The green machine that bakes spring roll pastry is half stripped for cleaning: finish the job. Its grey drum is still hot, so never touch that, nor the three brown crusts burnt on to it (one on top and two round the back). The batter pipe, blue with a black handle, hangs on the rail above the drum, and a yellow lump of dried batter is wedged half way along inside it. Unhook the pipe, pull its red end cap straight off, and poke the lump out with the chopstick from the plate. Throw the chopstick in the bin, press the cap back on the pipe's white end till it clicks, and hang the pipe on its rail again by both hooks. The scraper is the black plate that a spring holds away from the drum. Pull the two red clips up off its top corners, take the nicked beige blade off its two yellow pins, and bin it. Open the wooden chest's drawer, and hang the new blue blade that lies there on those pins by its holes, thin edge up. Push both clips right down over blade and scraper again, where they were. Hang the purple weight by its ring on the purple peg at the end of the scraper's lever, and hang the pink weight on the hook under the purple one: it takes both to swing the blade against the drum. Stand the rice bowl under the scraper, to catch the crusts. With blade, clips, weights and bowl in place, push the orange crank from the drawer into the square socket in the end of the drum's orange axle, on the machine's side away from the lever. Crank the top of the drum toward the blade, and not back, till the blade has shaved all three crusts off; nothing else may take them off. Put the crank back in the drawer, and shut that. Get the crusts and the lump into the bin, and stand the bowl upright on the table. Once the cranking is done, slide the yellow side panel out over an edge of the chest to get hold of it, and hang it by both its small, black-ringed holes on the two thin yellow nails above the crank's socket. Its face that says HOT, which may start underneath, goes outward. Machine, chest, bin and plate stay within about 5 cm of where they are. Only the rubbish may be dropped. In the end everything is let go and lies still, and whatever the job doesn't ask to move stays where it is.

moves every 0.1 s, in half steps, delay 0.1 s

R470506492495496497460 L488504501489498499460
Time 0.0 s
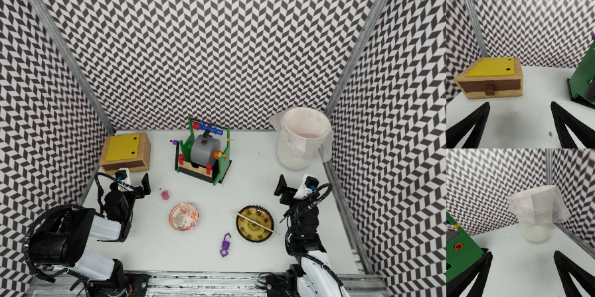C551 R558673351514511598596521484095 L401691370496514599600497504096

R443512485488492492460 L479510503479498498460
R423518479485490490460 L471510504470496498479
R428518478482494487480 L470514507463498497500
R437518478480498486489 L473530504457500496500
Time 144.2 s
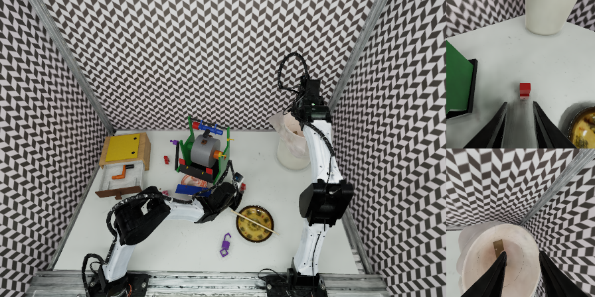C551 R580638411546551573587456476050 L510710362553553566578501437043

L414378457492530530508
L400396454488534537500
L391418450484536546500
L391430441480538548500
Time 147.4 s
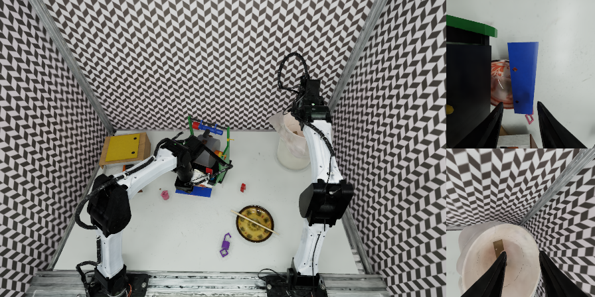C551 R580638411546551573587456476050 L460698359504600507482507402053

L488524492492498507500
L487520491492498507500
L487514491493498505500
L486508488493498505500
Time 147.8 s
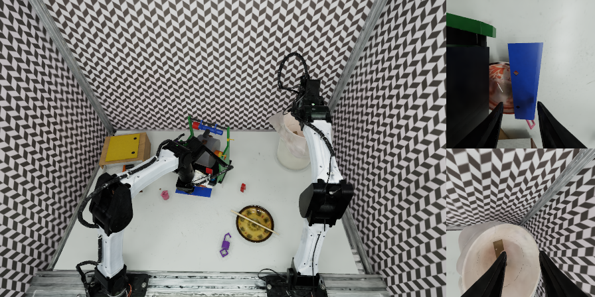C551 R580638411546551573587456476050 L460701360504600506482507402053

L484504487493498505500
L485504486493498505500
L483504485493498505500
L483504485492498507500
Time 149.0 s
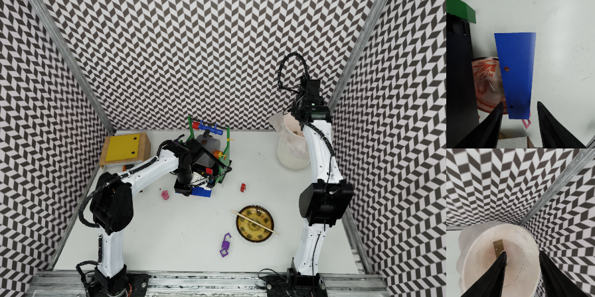C551 R580638411546551573587456476050 L457703358500600502483502402053

L504496504
hold
hold
hold
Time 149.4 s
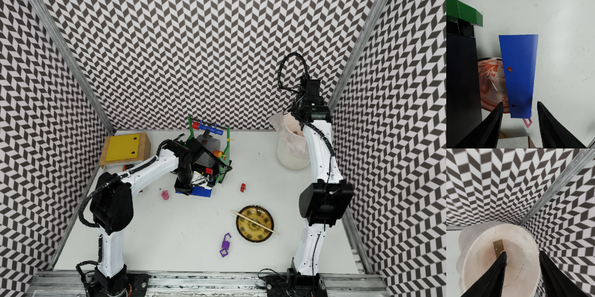C551 R580638411546551573587456476050 L458702358501600502483503402053

L502506501
L503512499499500502500
L503516499
L503520499496500503500
L502522501
L502520501496500503500
L504512502
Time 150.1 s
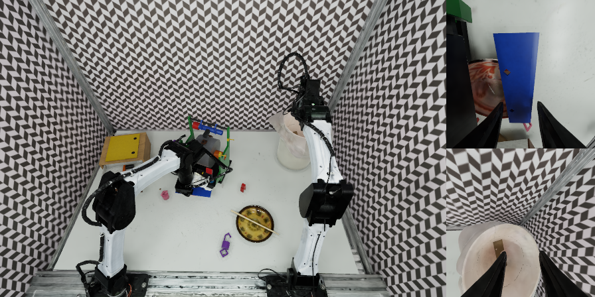C551 R580638411546551573587456476050 L458705358499600500483500402053

L504508502
L504500502
L504498502
L504498502
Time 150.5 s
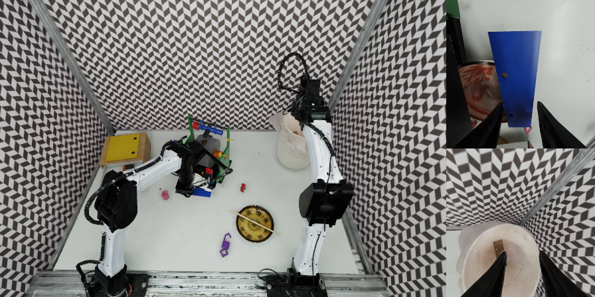C551 R580638411546551573587456476050 L458706358499600499483499402053

L504498502
L504498502
L503498504
L501498503
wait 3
L500500500500500500495
L500500500500500500495
L500500500500500500495
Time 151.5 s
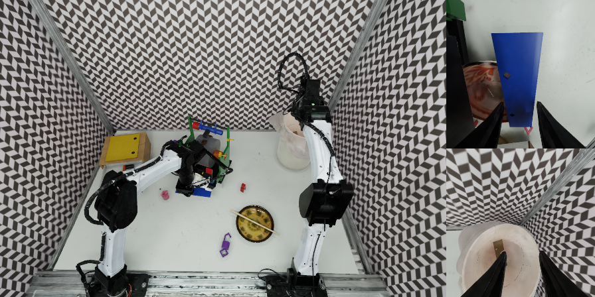C551 R580638411546551573587456476050 L458706358499600500483499402051

L500500500500500500495
L500500500500500500495
L500500500500500500495
L500500500500500500495
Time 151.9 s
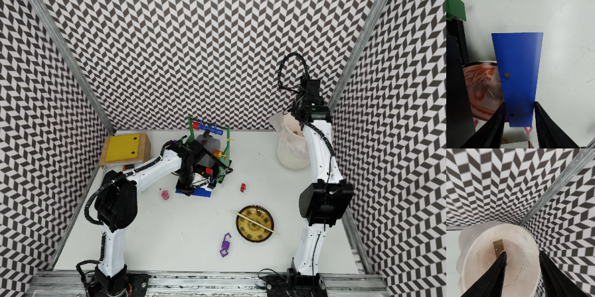C551 R580638411546551573587456476050 L458706358499600500483500402044

L500500500500500500495
L500500500500500500495
L500500500500500500495
L500500500500500500508
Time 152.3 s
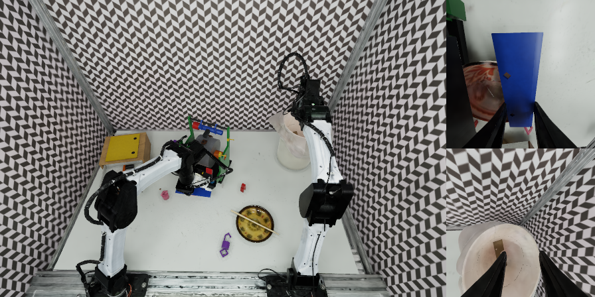C551 R580638411546551573587456476050 L458706358499600500483500402042

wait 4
L497488496
L496476494
L491454482
L486432470
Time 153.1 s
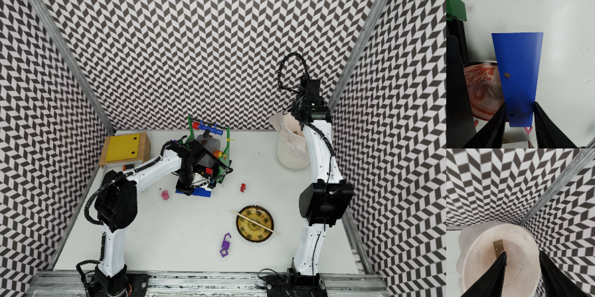C551 R580638411546551573587456476050 L458706358499600500483499402042

L480412459
L479396453
L485414459501494494500
L487442464498488490500
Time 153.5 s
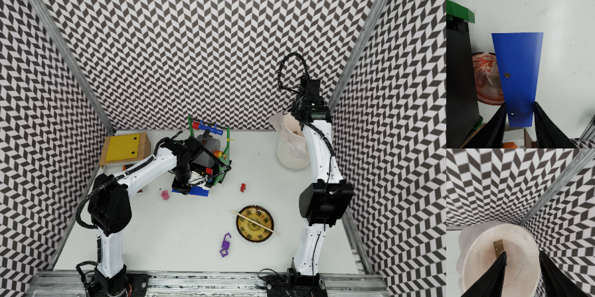C551 R580638411546551573587456476050 L456696355499600500482500402042

L488470467492476480500
L488484465488466471500
L490488466487458464500
L495482475489456459500
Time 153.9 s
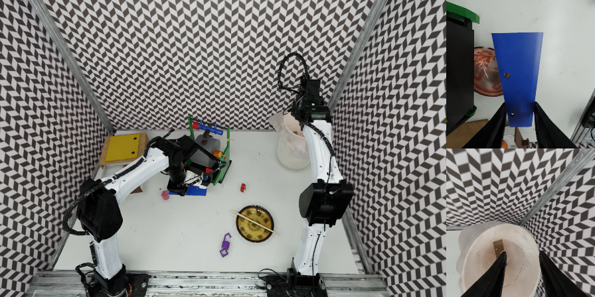C551 R580638411546551573587456476050 L453693350506600497492498400042

L504478478490456457500
L508478479491456455500
L508480479491456455500
L508480479491454455500
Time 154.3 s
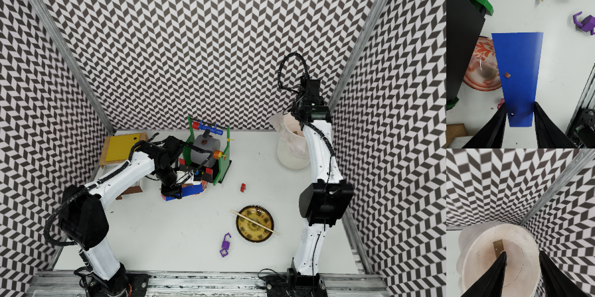C551 R580638411546551573587456476050 L451692347524597495513492401042

L510478480492454453500
L511478483492456453500
L510476485492456453500
L511476487492458453500
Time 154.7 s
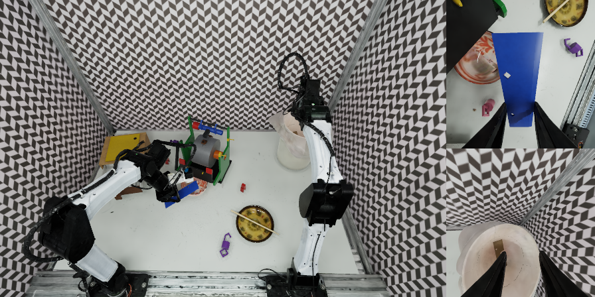C551 R580638411546551573587456476050 L449691344541591498534483407042

L513478493496470464500
L514476494496470462500
L514476494496466460500
L509478491495460457500
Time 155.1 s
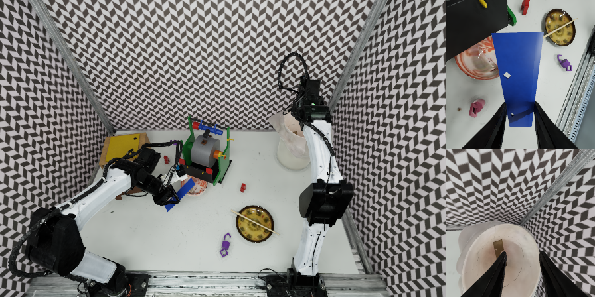C551 R580638411546551573587456476050 L449691342554584503546473415042

L510474494493458456500
L515472501494458454500
L515472505495458453500
L518472509495458453500
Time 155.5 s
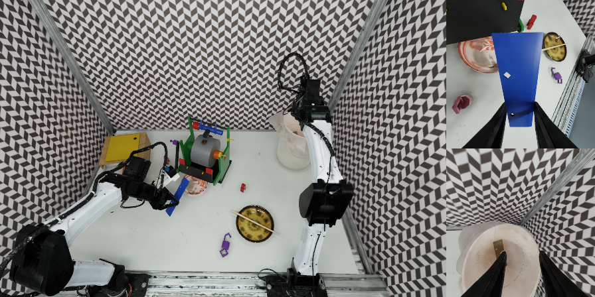C551 R580638411546551573587456476050 L448690339566574512558461429042

L518468513496458453500
L518468518501470462500
L513468518505482473500
L512472517504492482500
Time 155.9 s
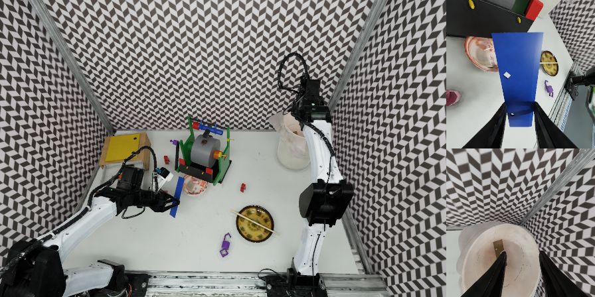C551 R580638411546551573587456476050 L449690340573564523563448443042

L509478509506496487500
L507482504505500489500
L506484501506500492500
L504488500505502494500
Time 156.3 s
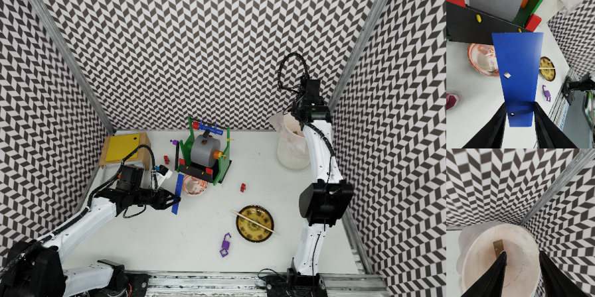C551 R580638411546551573587456476050 L450688341575561526563446444042

L503492499
hold
hold
hold
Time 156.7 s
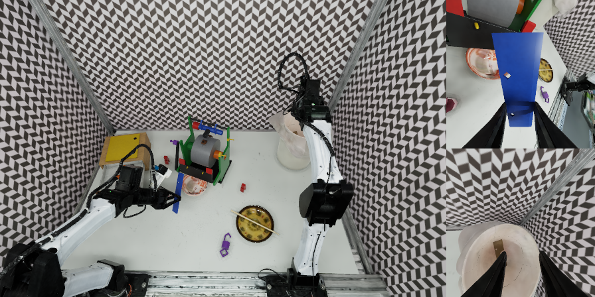C551 R580638411546551573587456476050 L450687341577558526561445443042

L501500503496486489500
L504496506495474479500
L509494513490464470500
L514484525490460466500
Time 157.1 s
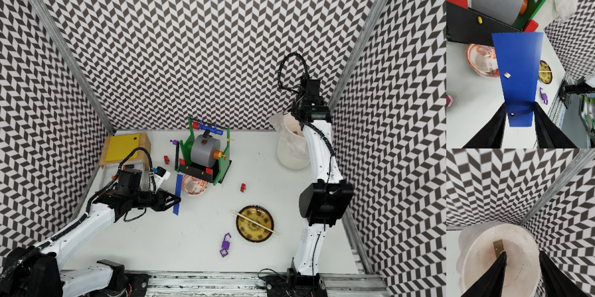C551 R580638411546551573587456476050 L450688340578555530562440449042

L519478538494456463500
L521476544494454463500
L521474548495452462500
L520468555495448462500
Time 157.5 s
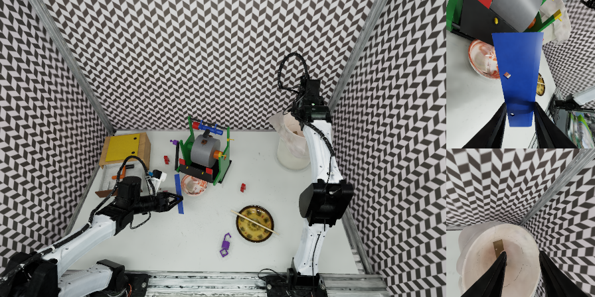C551 R580638411546551573587456476050 L453689342580545541559427465042

L521468557495448462500
L520470559495446462500
L515476559495444462500
L512476557494442459500
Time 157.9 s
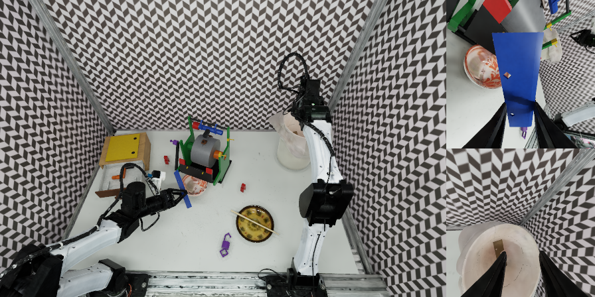C551 R580638411546551573587456476050 L457687346576534555551416481042

L509474558494442459500
L506472559495442457500
L504470558496440458500
L503474557495440457500
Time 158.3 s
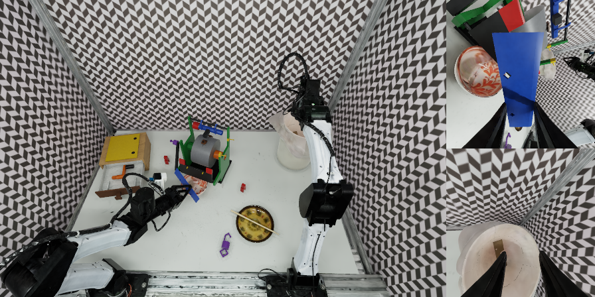C551 R580638411546551573587456476050 L461686351568526569539408496042

L502474555494440459500
L499472555495440457500
L502464555498442459500
L500462554500446460500
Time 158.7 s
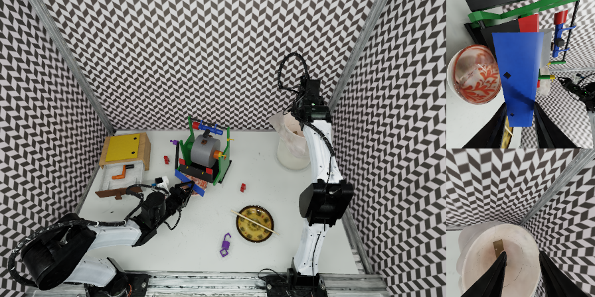C551 R580638411546551573587456476050 L464687355555521581523403509042

L495466542501458471500
L489474530503470481500
L493482532504478488500
L502490537504486493500
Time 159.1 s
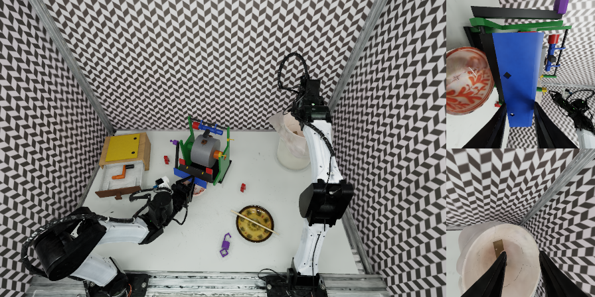C551 R580638411546551573587456476050 L464684360544516588509401513042

L509492540503488495500
L506492532504490497500
L505490530504492497500
L504492529504492497500
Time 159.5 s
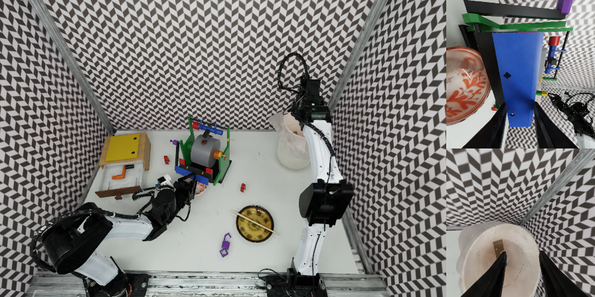C551 R580638411546551573587456476050 L466684363543515589507401513042

L504494531503492499500
L507496530503494499500
L509496531503494499500
L507498526503494499500
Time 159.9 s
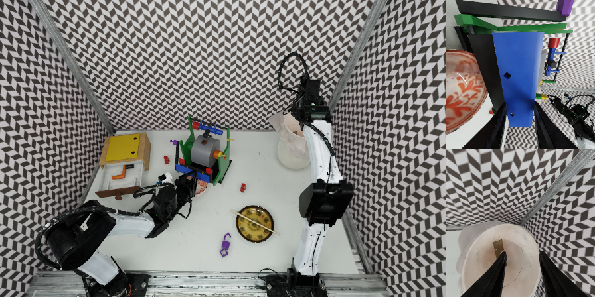C551 R580638411546551573587456476050 L466684365541515590507401513042

L505496521503494499500
L504494515503494499500
L502494514503494499500
L502494514503494499500
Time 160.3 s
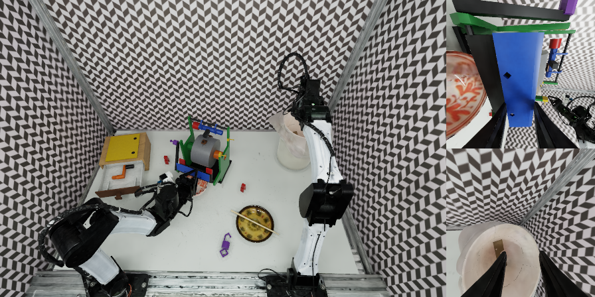C551 R580638411546551573587456476050 L466685367541515590507401513042

L502494514503494499500
L501496512
L498496508
L496498504
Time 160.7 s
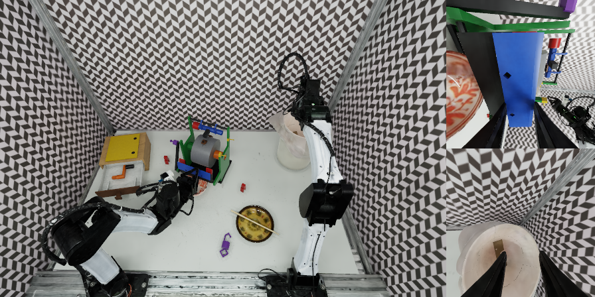C551 R580638411546551573587456476050 L467684368541514590506401512042

L496500503
hold
hold
hold
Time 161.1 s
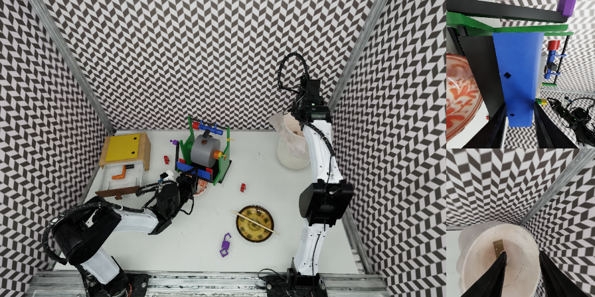C551 R580638411546551573587456476050 L467684368539514591506401512042

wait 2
L503500504
L505502507
L505504512
L505506512
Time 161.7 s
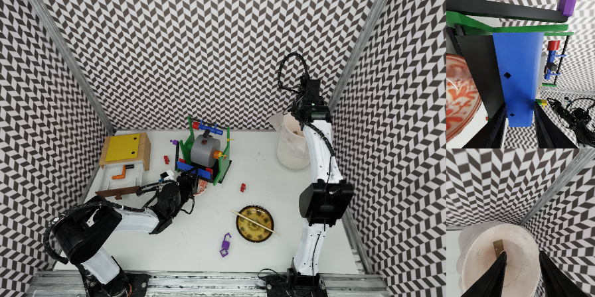C551 R580638411546551573587456476050 L467684369539513591506401512042

L503506513
L503504513
L503502508
L503502504
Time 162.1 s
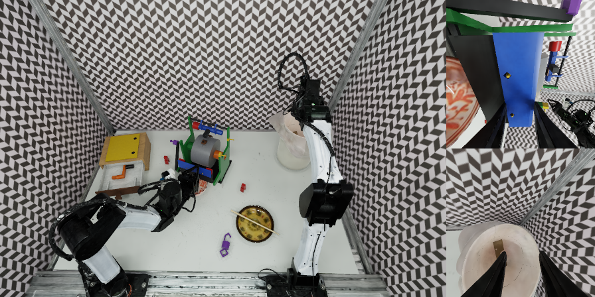C551 R580638411546551573587456476050 L468684371538513591506401512042

hold
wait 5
L498502499
L498502499
L499502497
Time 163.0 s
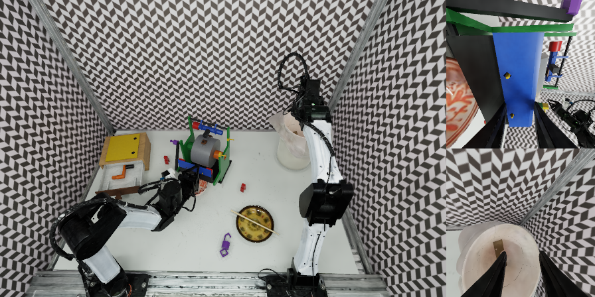C551 R580638411546551573587456476050 L468684371539513591506401512042

L497502496
L497502496
L497502496
L497502496
L499502497
L497502496
L497502496
L497502496499498502535
L498502499499498502535
L498504499499498502521
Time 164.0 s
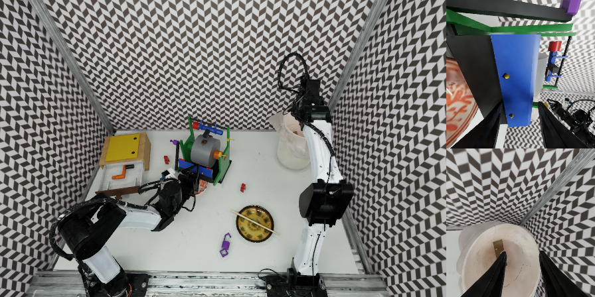C551 R580638411546551573587456476050 L468684371539513591506401512066

L499506497
hold
hold
hold
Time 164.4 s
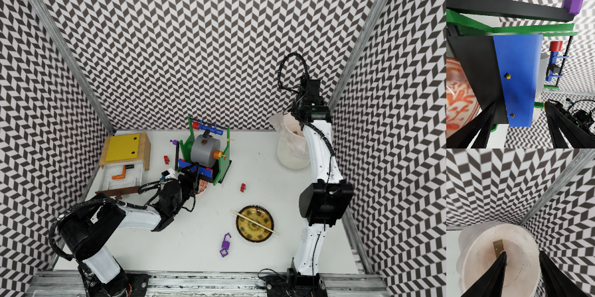C551 R580638411546551573587456476050 L468685371539514591506401512077

hold
hold
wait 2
L496498494
L495496488
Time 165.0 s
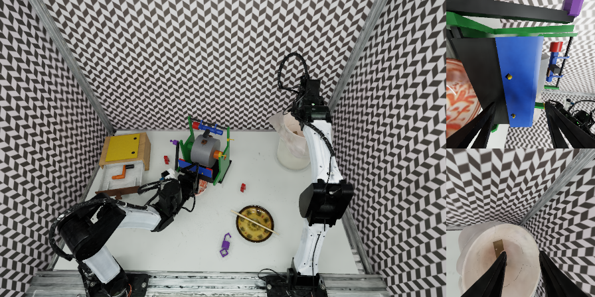C551 R580638411546551573587456476050 L467685371538514591507401513077

L489492477501502498500
L490484470
L494478472504504496500
L498478477504506496500
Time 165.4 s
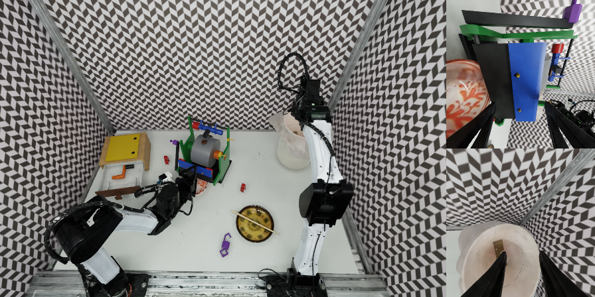C551 R580638411546551573587456476050 L465686368538516591508401514077

L500482482504504497500
L501482480504504497500
L501482480504506496500
L499486479502506496500
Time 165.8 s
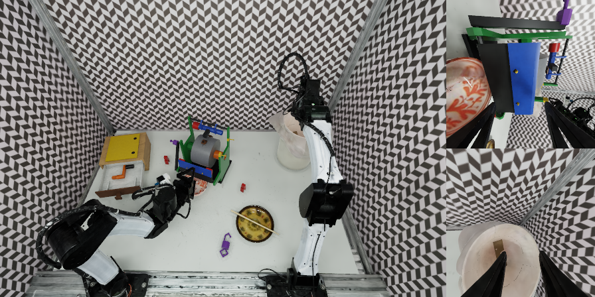C551 R580638411546551573587456476050 L464685365539515591508401513077

L499486479502504496500
L504484487502504496500
L507486490502504496500
L507492495
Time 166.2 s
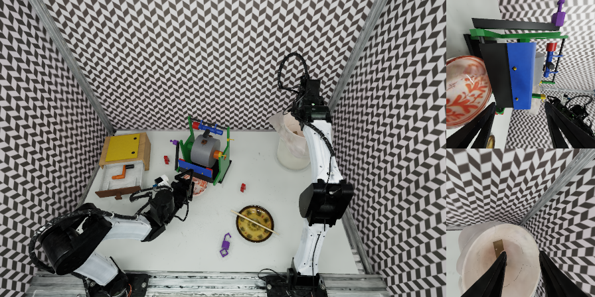C551 R580638411546551573587456476050 L463684363539514591507401512077

L507494495
L505496494
L505496494
L504496496
L504496497
L503496499
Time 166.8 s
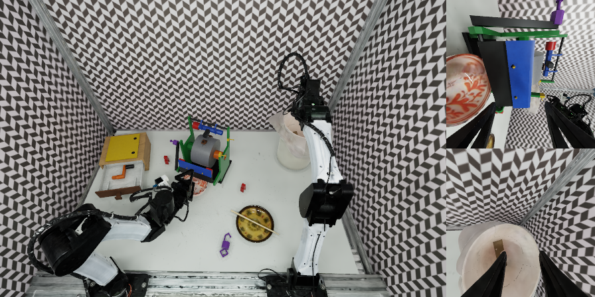C551 R580638411546551573587456476050 L463684362540514591507401512077

hold
hold
hold
hold
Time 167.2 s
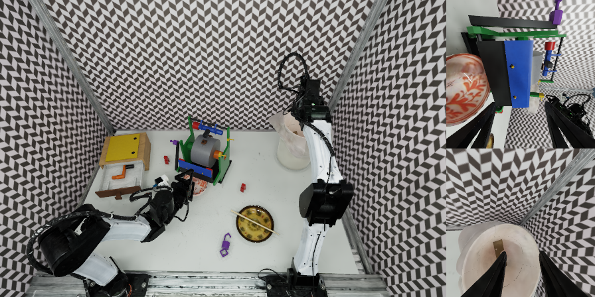C551 R580638411546551573587456476050 L463683362540514591507401512077

L496456494500500500495
L489410486500500500495
L487366482501500498495
L487354482501500498495
L488378483493500505495
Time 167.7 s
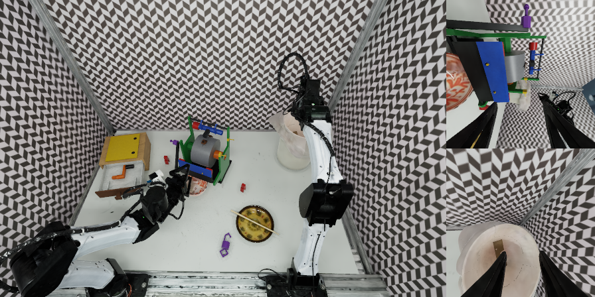C551 R580638411546551573587456476050 L461666360541508591502400507071

L487408482487500513495
L494420481487502522495
L500418482492504530495
L516446486499510542495
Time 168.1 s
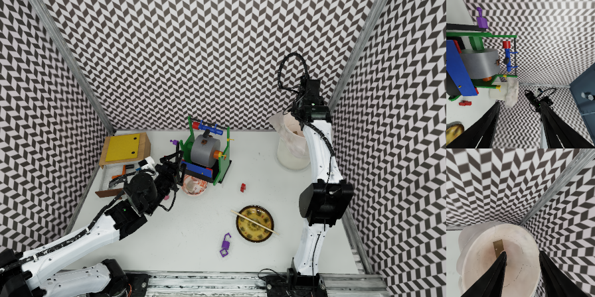C551 R580638411546551573587456476050 L460643356543507590502400507063

L527474491505514552495
L538510496509516558495
L545522500511518559495
L552524504515520559495
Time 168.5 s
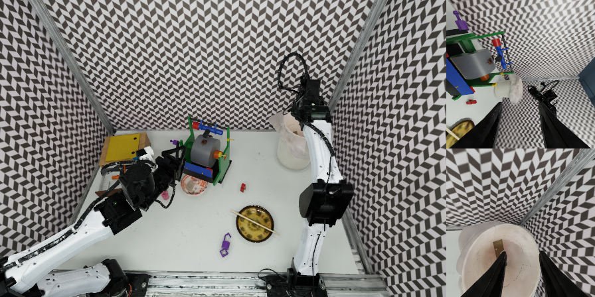C551 R580638411546551573587456476050 L464636354546513588522402503057

L552518504519522556495
L552512504521524553495
L552512504521524551495
L554512505523524552495
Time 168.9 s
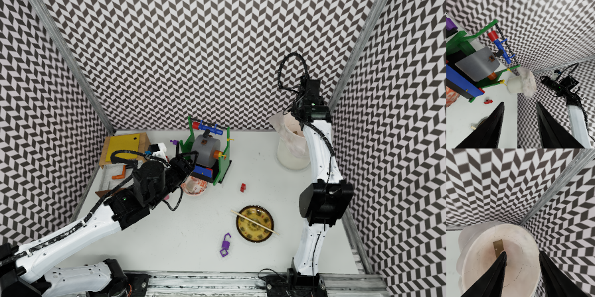C551 R580638411546551573587456476050 L471641354551521583546411494050

L555514505523524552495
L555516507523524552495
L553514506523524552500
L553514506524524550500
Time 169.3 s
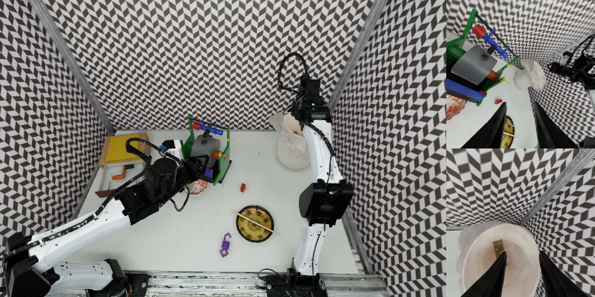C551 R580638411546551573587456476050 L479644354555527579564426480043

L553516506524524550500
L553518506523524552500
L553520506521524551500
L553522506521524551500
